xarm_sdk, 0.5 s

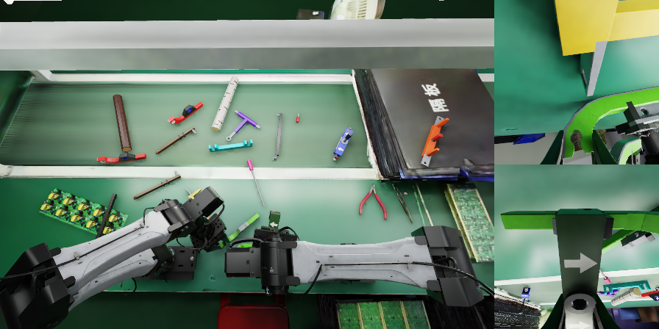R 69 -55 119, 43 -6 -90, 16 99 1, 26. L 46 90 41, -28 -44 -85, 64 -75 18, 26. Camera 3 5 773, 38 2 -92, 1 -100 -2
right.set_servo_cartesian([68.9, -55.2, 119.3, 179.3, 25.7, 170.5])
right.set_gripper_position(232)
left.set_servo_cartesian([46.4, 90.1, 41.1, 167.9, 29.3, 34.6])
left.set_gripper_position(234)

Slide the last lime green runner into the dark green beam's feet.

right.set_servo_cartesian([68.9, -55.4, 119.3, 179.5, 25.7, 170.5])
right.set_gripper_position(0)
left.set_servo_cartesian([46.7, 89.4, 41.7, 167.3, 29.4, 34.2])
left.set_gripper_position(0)
